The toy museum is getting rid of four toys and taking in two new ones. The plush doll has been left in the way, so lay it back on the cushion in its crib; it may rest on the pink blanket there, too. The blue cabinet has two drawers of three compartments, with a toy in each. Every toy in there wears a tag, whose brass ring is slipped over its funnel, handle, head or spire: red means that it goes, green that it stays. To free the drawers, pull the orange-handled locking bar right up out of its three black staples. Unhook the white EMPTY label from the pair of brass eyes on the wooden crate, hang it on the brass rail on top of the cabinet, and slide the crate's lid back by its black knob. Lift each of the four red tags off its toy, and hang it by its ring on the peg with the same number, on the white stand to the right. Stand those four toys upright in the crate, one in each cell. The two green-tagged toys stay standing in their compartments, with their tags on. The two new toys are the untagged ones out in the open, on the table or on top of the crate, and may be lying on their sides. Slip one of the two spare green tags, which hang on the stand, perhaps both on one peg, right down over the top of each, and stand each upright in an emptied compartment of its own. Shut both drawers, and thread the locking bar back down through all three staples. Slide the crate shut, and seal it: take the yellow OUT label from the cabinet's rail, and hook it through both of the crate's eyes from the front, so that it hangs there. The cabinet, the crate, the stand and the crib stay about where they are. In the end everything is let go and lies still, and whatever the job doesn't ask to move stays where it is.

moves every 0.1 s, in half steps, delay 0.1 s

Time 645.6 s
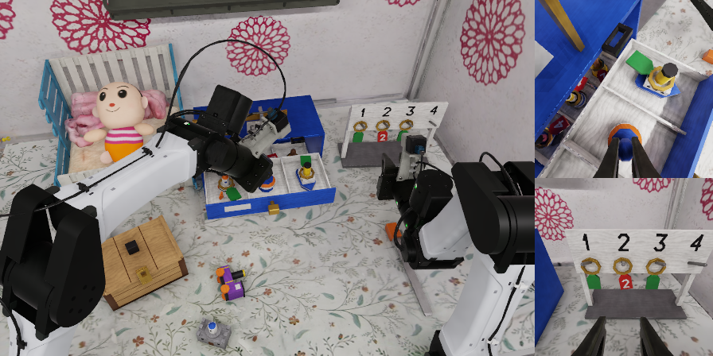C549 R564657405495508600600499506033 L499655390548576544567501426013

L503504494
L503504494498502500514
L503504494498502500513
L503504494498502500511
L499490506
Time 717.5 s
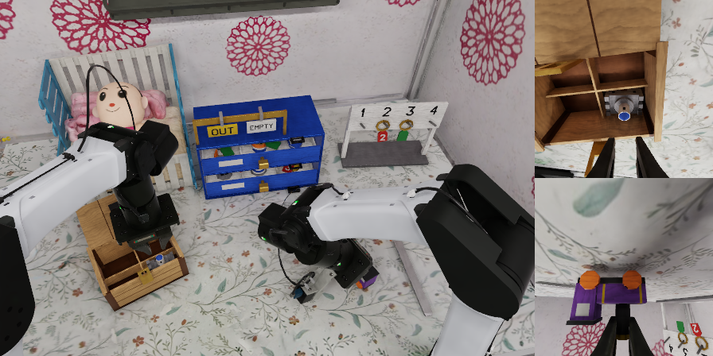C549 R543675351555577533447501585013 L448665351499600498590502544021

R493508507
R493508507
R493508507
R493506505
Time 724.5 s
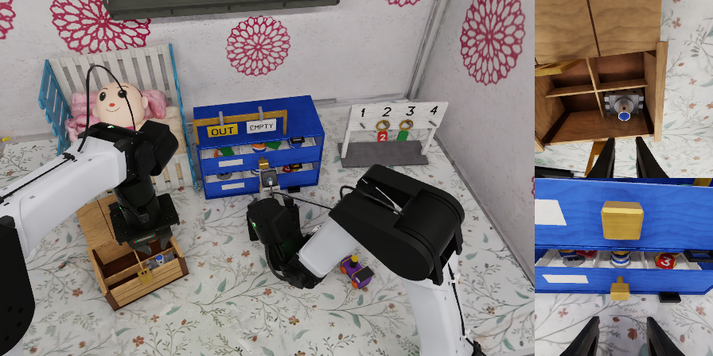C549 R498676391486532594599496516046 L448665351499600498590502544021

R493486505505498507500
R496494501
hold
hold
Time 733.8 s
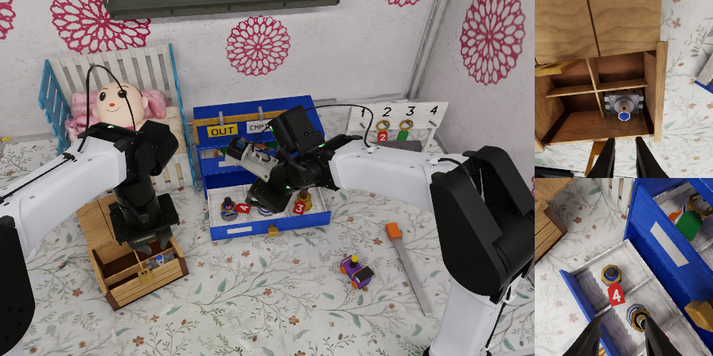C549 R490661383445578530536490593043 L448665351499600498590502544021

R498540502472460473500
R500540498474468477500
R501542484478478484500
R501542474481486491500
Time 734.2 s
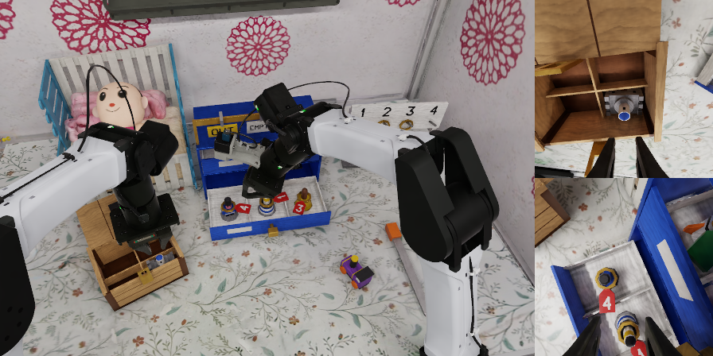C549 R488663387450585517520493598043 L448665351499600498590502544021

R499540471485492493500
R492540476486494498500
R492542478486496498500
R488544476486496498500
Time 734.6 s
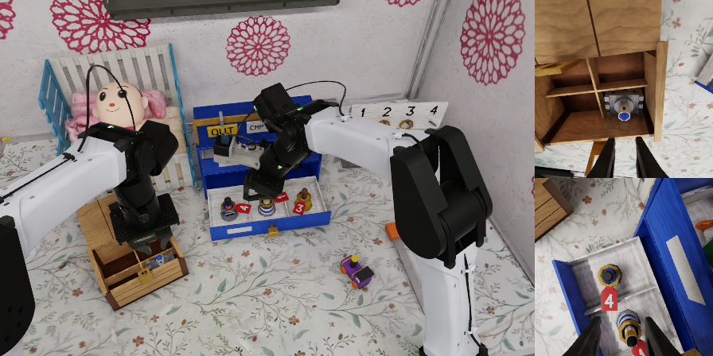C549 R488664386451586515519494598043 L448665351499600498590502544021

R486546473487496496500
R488542478488498498500
R491538480488498498500
R497536485488500498500
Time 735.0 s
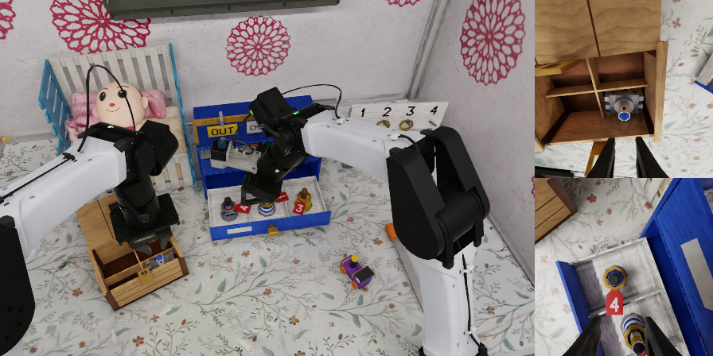C549 R487666384451586513517494598043 L448665351499600498590502544021

R496532487488500498500
R496532487488500498500
R496532487488500498500
R496528487490498498500
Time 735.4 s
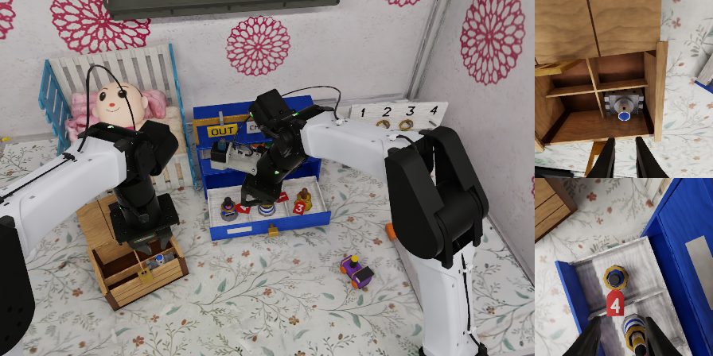C549 R487667384452587513518495598043 L448665351499600498590502544021

R498516489492498499500
R497506491
R499500494
R501500496
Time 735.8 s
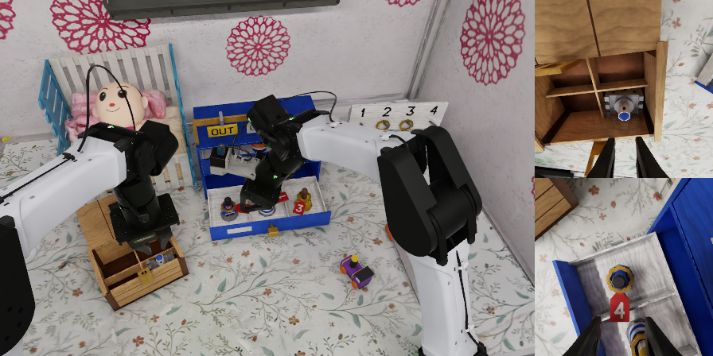C549 R486670383452587509517499599043 L448665351499600498590502544021

hold
hold
hold
hold
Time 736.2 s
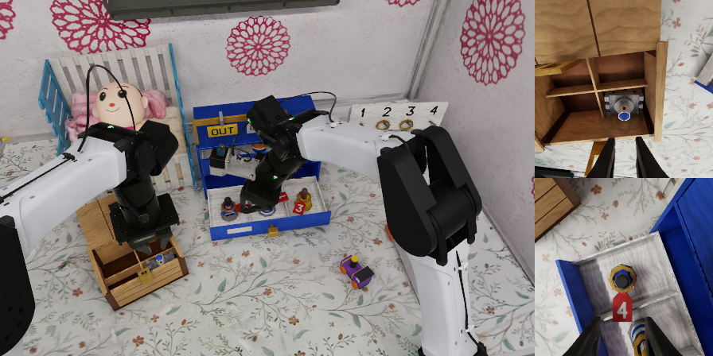C549 R486670382452587508517500599043 L448665351499600498590502544021

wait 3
R502502500500502500500
R504506499498504498500
R500514500
R496522499
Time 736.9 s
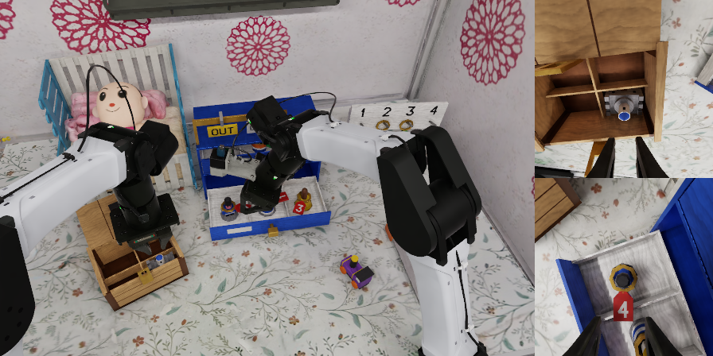C549 R486670382453588508518500598043 L448665351499600498590502544021

R494526501500504498500
R494520501
R493518505504502501500
R490516508506502501500
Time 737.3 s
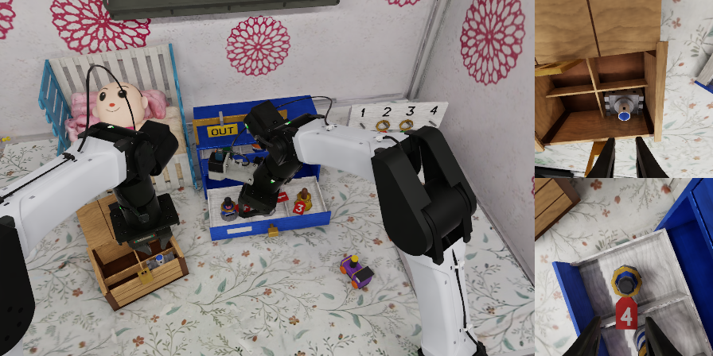C549 R485673382453588507518502598043 L448665351499600498590502544021

R494516509506502499500
R493518507
R493518505504500499500
R495516505
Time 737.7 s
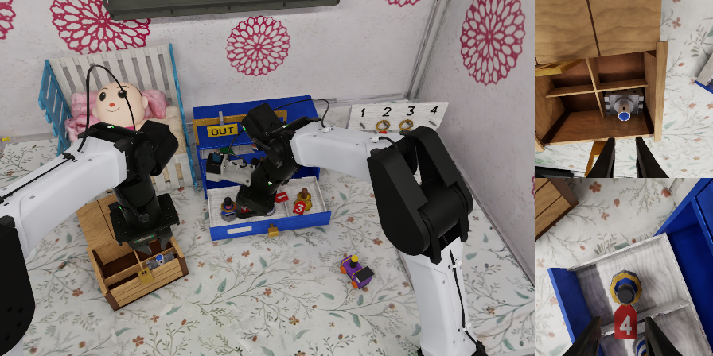C549 R484674382452587508518501598043 L448665351499600498590502544021

R499512506
R501508506
R501506506
R501506504
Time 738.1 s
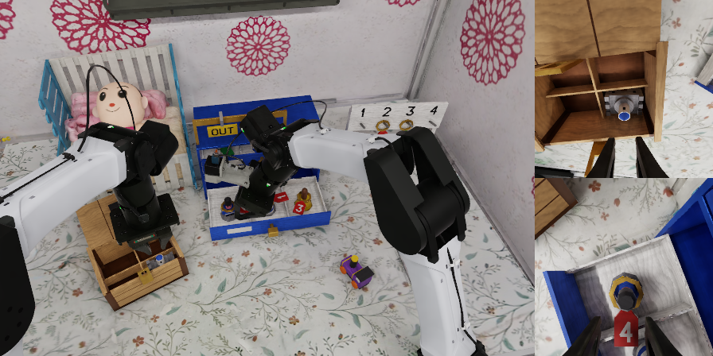C549 R483675382452587508517501598043 L448665351499600498590502544021

R501506504
R503508505
R504506503
hold
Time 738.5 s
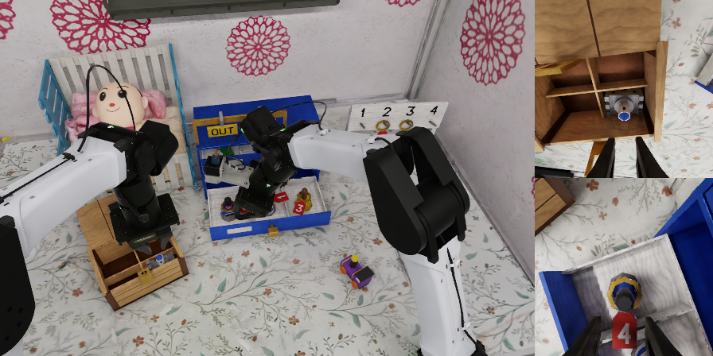C549 R483676383452587509518500598043 L448665351499600498590502544021

hold
hold
hold
R500500498500500500467
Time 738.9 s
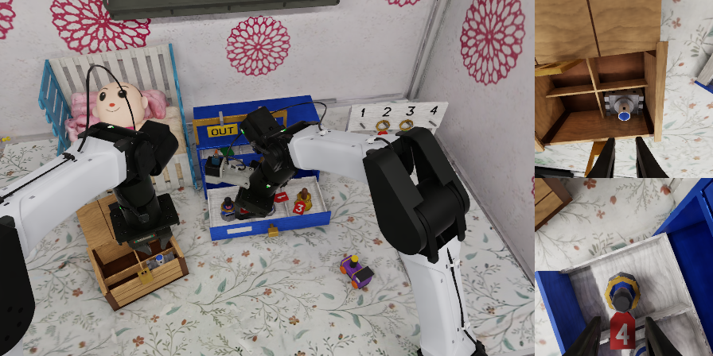C549 R483676383453588510518499598043 L448665351499600498590502544021

R500500498500500500467
R500498500500500500481
R500498500500500500489
R500498500500500500489
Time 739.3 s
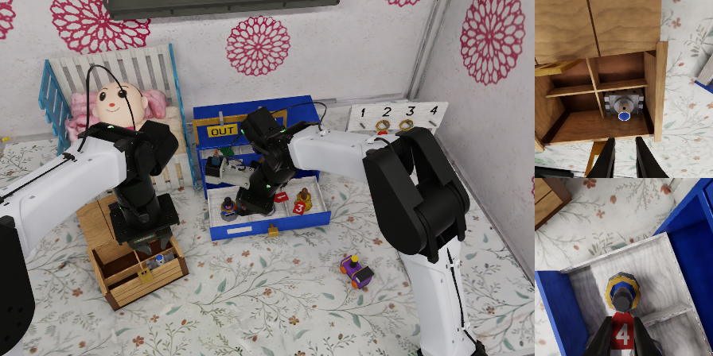C549 R484676383453588510518499598021 L448665351499600498590502544021

R500498500500500500489
R494472501503498505490
R489446504506496509490
R491432503506496509490
R494418501505496509490
R494406501505496509490
R494396499506496509490
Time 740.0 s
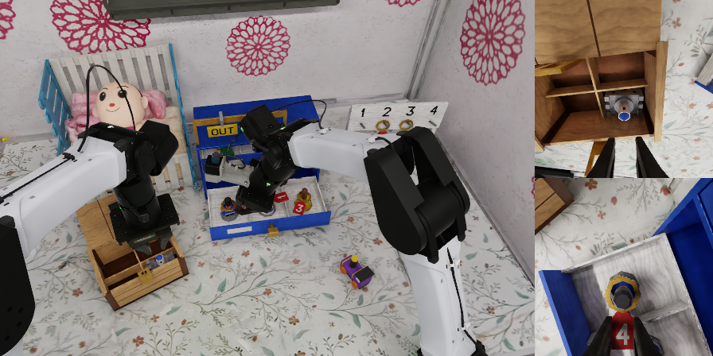C549 R483673383453588509518499598021 L448665351499600498590502544021

R494394499508496512490
R494396501508496512490
R523414506510506512490
R555430512512518512490
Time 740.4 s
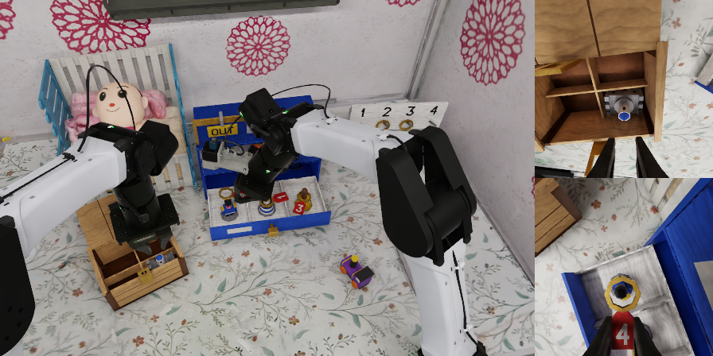C549 R483665384452587511518498598021 L448665351499600498590502544021

R567446510512520512490
R578450518516526515490
R579450526521530518490
R581450523523530518490
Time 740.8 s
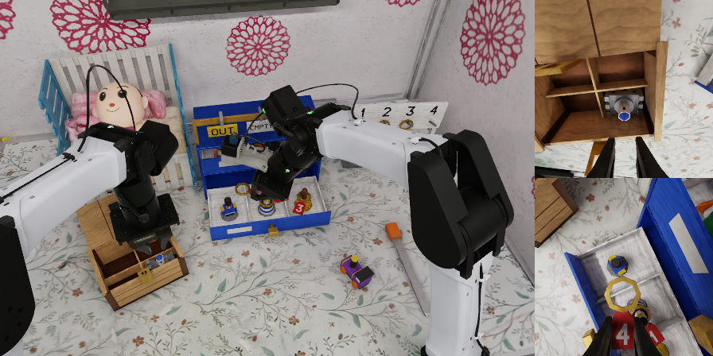C549 R493662382451585517527496596021 L448665351499600498590502544021

R580444528527530521490
R580440532531530522490
R576444532529530521490
R578444532528530523490
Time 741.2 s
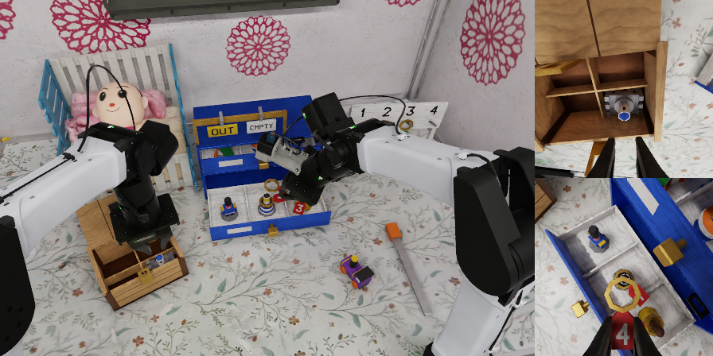C549 R509660383450580532543492590021 L448665351499600498590502544021

R579442536528530523490
R571444533528526523490
R569442535528526523490
R569442537528526523490
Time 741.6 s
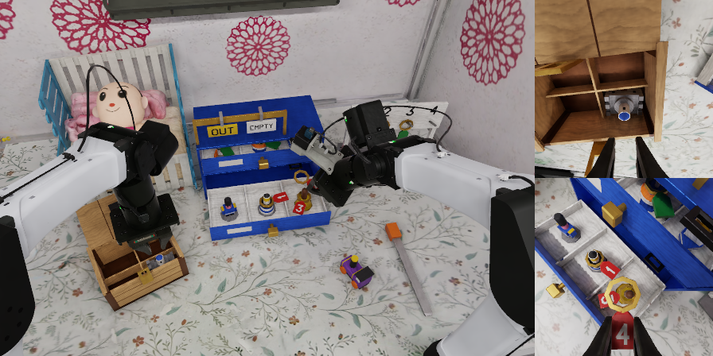C549 R522658385451575545556488582021 L448665351499600498590502544021

R569444537529526521490
R572442539529526521490
R575442538529526521490
R573442537529524521490
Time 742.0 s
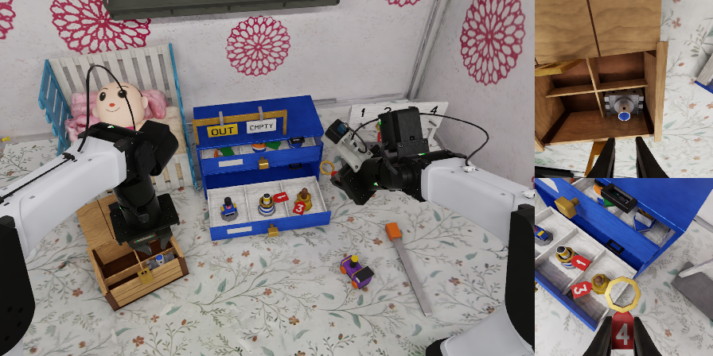C549 R534656389454567558569487571021 L448665351499600498590502544021

R575442538531526520490
R574440540531526520490
R573440537531524518490
R574444542529526517490
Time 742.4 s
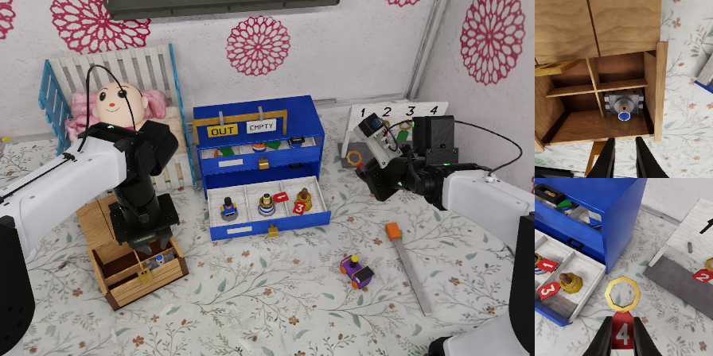C549 R547654393460560569581487558021 L448665351499600498590502544021

R575450544529526517490
R574454544527524517490
R577452548528526515490
R576450552526526513490
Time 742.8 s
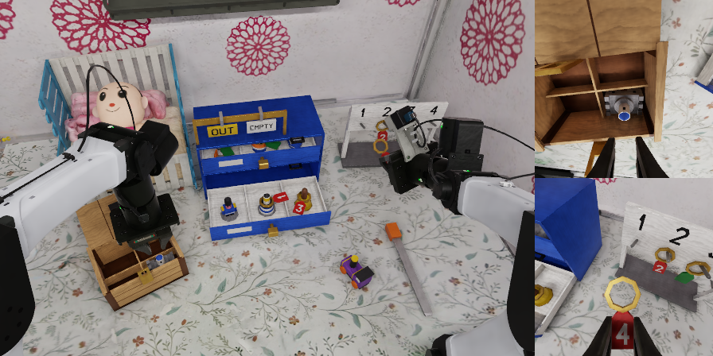C549 R560651399467551580589489544021 L448665351499600498590502544021

R578446554528528511490
R557448545525520508490
R563442548527522507490
R572438553529526507490
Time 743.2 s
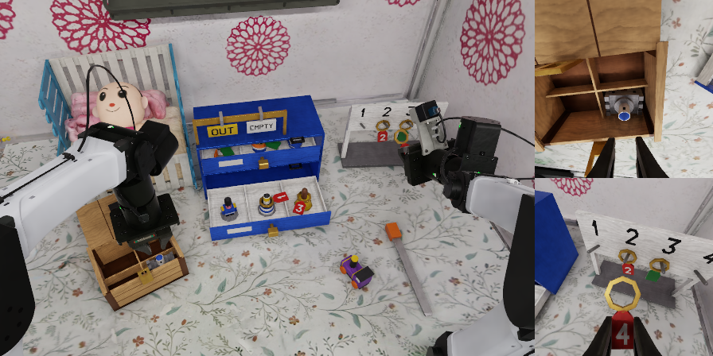C549 R570650404475545586595492531021 L448665351499600498590502544021

R590434563531532510490
R574434554529526507490
R574430554531526508490
R573430556531526508490
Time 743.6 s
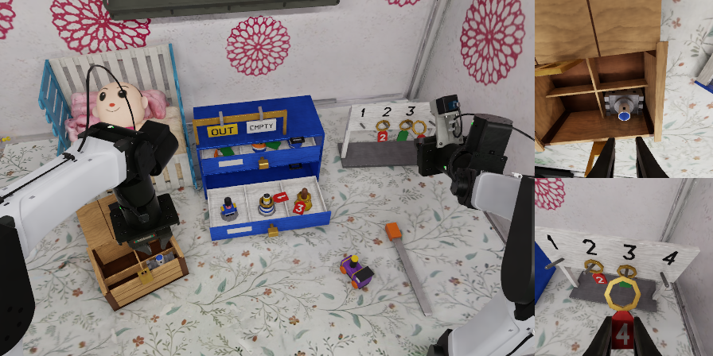C549 R579649410484539590598496520021 L448665351499600498590502544021

R581434559531528508490
R567438546528522505490
R542456528522514502490
R524470514518508499490
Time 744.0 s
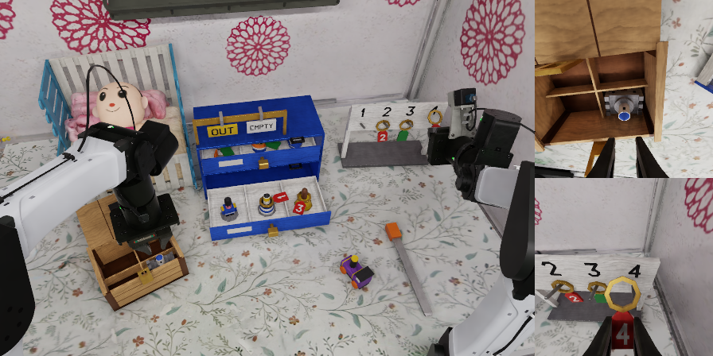C549 R587648415492533594600499509021 L448665351499600498590502544021

R517482509514506499490
R515494505510506500490
R514498502508506499490
R513496504509504497490
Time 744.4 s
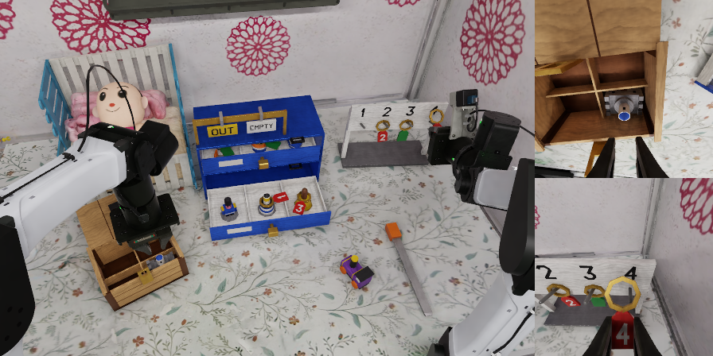C549 R588649416492532595600501508021 L448665351499600498590502544021

R513492504509504497490
R513492506509504497490
R511494506509504497490
R511494506509504497490
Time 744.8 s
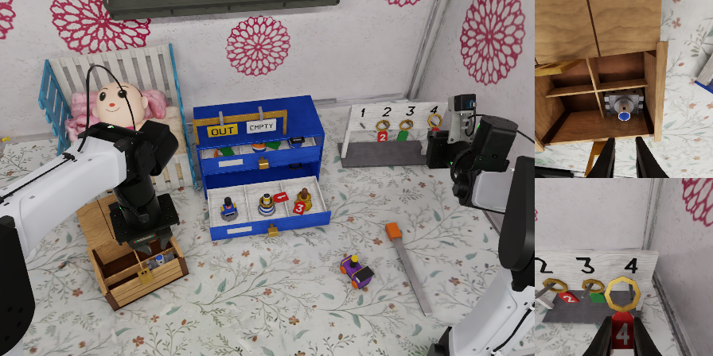C549 R588651416493532594600501508021 L448665351499600498590502544021

R513490504509504497490
R513482504511504498490
R513478504511504498490
R513478506511504498490
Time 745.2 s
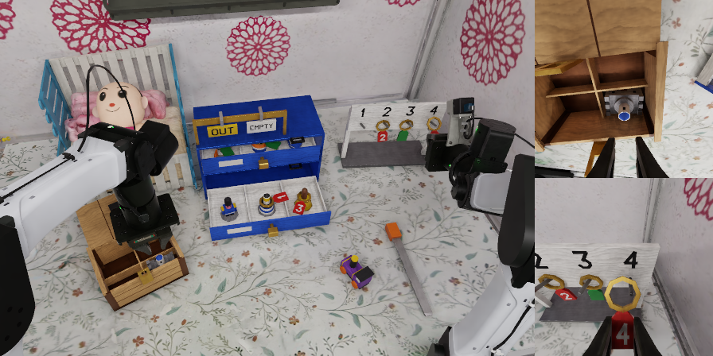C549 R588653416493532594600501507021 L448665351499600498590502544021

R513480506511504498490
R513480506511504498490
R509482504509502497490
R508488501
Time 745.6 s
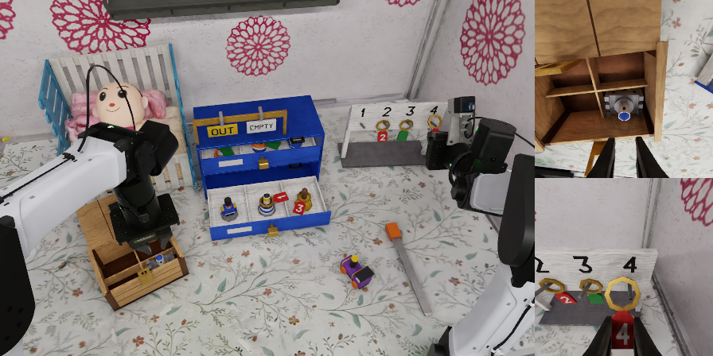C549 R588651416493529595600500507021 L448665351499600498590502544021

R508494499
R504498499
hold
hold
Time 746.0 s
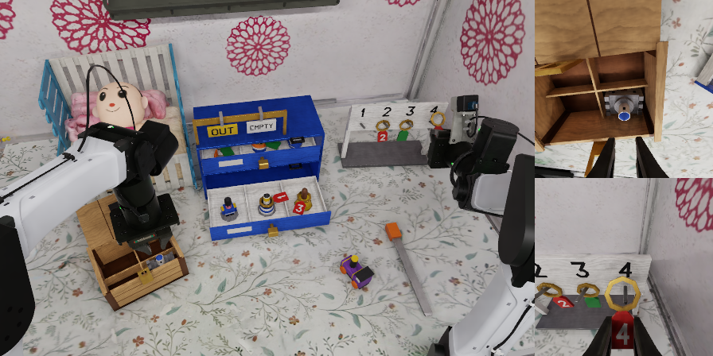C549 R589650417494528596600499506021 L448665351499600498590502544021

hold
R502508500498500498490
R506516499
R506524501496502497490
R504528503
R499522504
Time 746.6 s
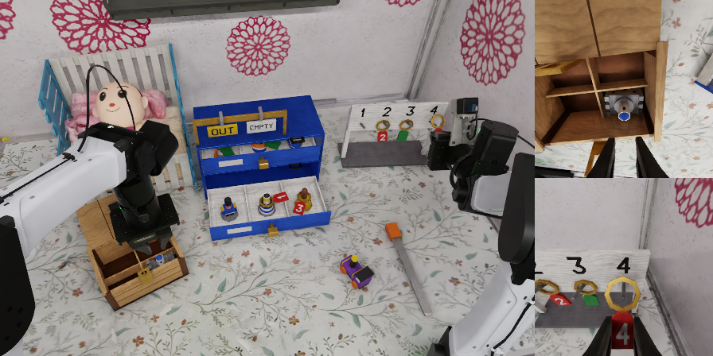C549 R590653416495529595600500505021 L448665351499600498590502544021

R497516508
R494514509
R496514513500498498490
R496512511
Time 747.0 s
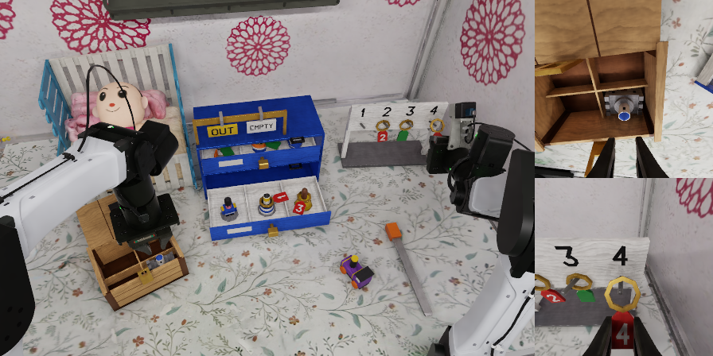C549 R590656417496530595600500504021 L448665351499600498590502544021

R496504509
R497496508
R497496508
R497496508
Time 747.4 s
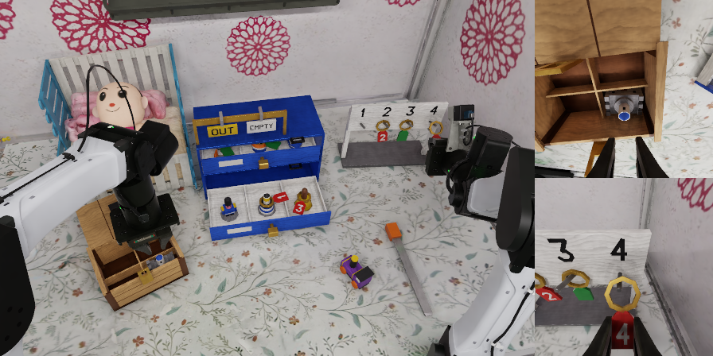C549 R591657417496530595600500504021 L448665351499600498590502544021

R497496508
R497496506
R497494506
R497494506
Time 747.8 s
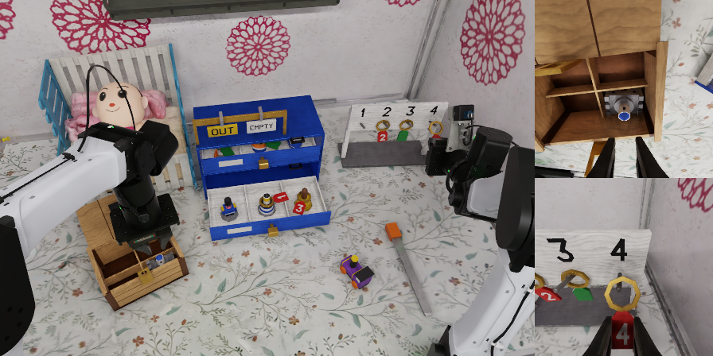C549 R591658418496530595600499504021 L448665351499600498590502544021

R497496506
R495498503
R496502499
hold
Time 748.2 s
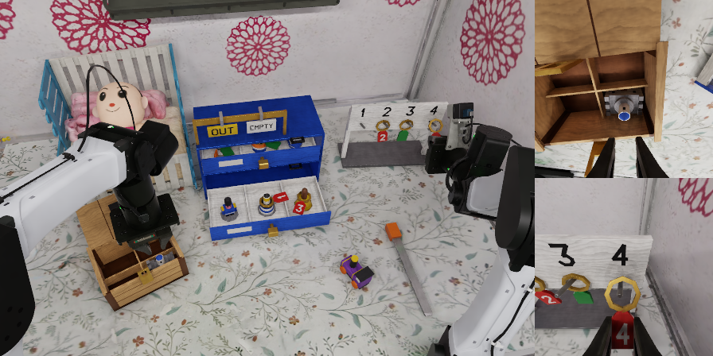C549 R590657418496529596600499505021 L448665351499600498590502544021

hold
hold
R500502498498500502514 L516498525513504506516
R500502498498500502514 L534498551524510514516
R500500498500502502511 L534498559528510515510
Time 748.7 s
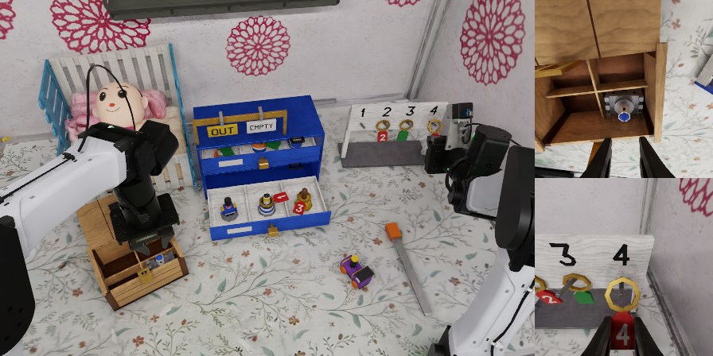C549 R590657418495530595600499505033 L449665353497600501591502542036

R505490472 L549494570534516514500
R509482447 L548492573538518515500
R508480443 L537490565532514512500
R507478461 L544492571537516511500
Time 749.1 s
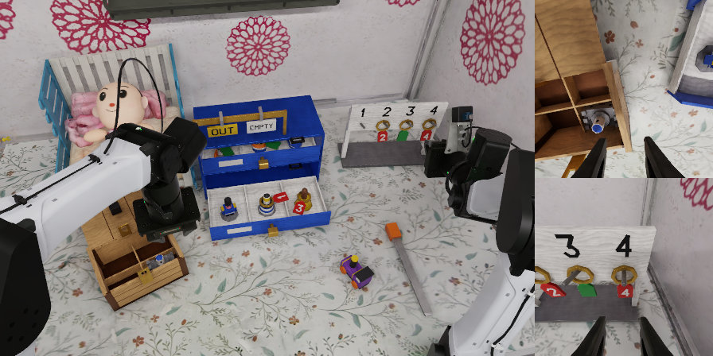C549 R590657415496531595600499505034 L456664359492599514594503534037

R505484481 L554492575541518511500
R500498486 L551494570537516511500
R500500486 L561504570541518511500
R502500486 L563514568542520514500
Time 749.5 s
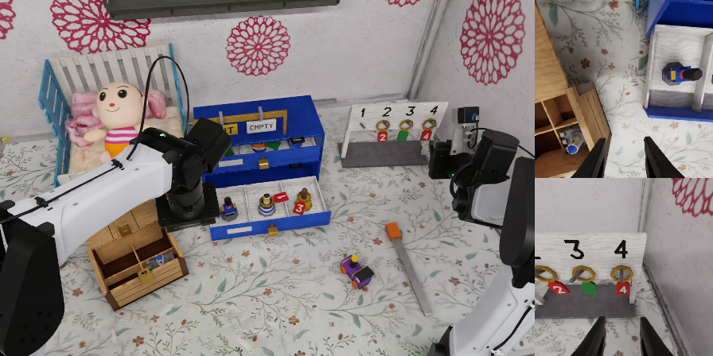C549 R590655413496529596600499504034 L465665367490595531597502525037

R502500486 L551514558536516513500
R502498490 L550514550533514510500
R499492494 L545506545530512505500
R498492498 L543500544528512503500
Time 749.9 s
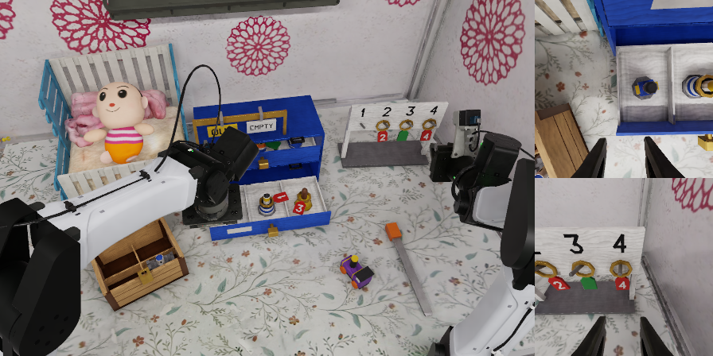C549 R591655411496530595600500504034 L474666373490589545599503516037

L538500539526510503500
L533502534522508502500
L526506527518506503500
L514510525512502502500
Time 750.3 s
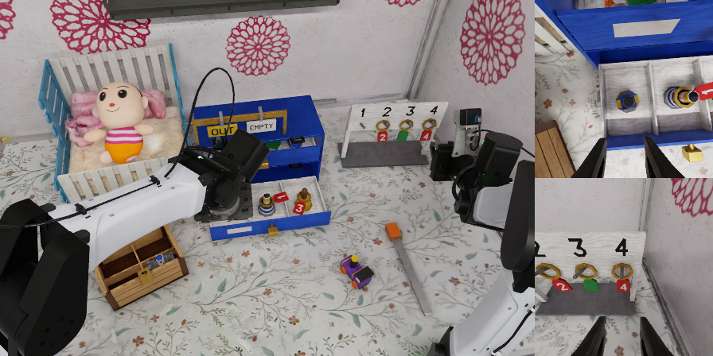C549 R590654411496529596600499505034 L478665377493584554599501511037

L501512527510500502500
L495516526508498501500
L493514527506498499500
L489516527506496499500
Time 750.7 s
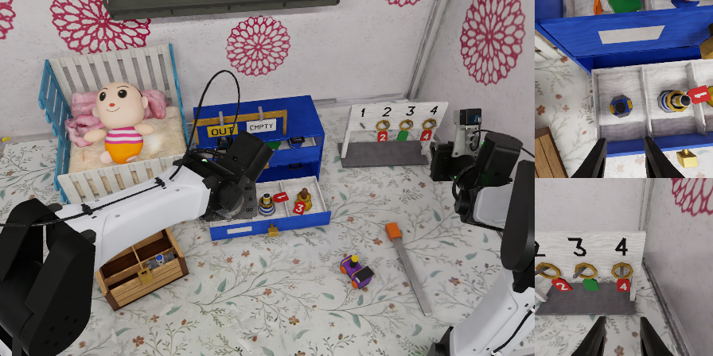C549 R590654411496529595600500505034 L480666378494583555599500510037

L490514525506496499500
L495512519
L499510516
L500510514
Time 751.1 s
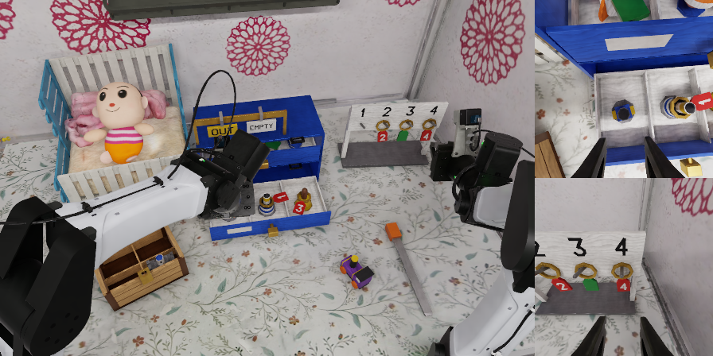C549 R590654411496529595600500505034 L478666380494582556599499512037

L500512514
L500512514
L500510514
L498508512
L497502508
